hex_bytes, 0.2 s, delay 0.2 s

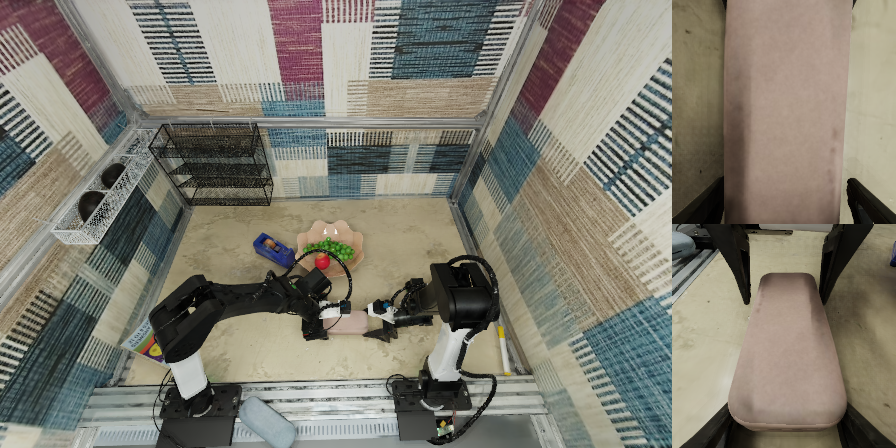R 82 883 323, -92 39 -1, -1 1 100, 68. L -45 871 321, 39 92 -2, 1 -2 -100, 84. Camera 895, -1 77 64, 100 1 0

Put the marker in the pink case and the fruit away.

80080080080080080056B80580080180080080014D
